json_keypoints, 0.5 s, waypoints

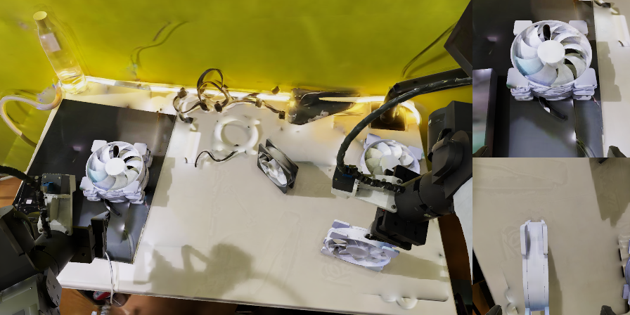R 381 -97 179, 7 28 -96, 99 5 8, 65. L 201 364 126, 75 27 -61, 33 -94 0, 79. Camera 71 11 754, 48 21 -85, 41 -91 0
{"right": {"points": [372.6, -130.2, 294.5, 338.3, -99.3, 175.9, 422.8, -94.7, 183.1]}, "left": {"points": [111.1, 331.8, 199.5, 217.3, 317.2, 126.2, 184.1, 410.6, 126.5]}}

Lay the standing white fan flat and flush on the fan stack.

{"right": {"points": [376.8, -136.4, 280.8, 333.5, -108.8, 164.3, 418.1, -101.1, 165.7]}, "left": {"points": [111.2, 331.8, 199.5, 217.5, 316.7, 126.2, 184.0, 411.0, 126.5]}}
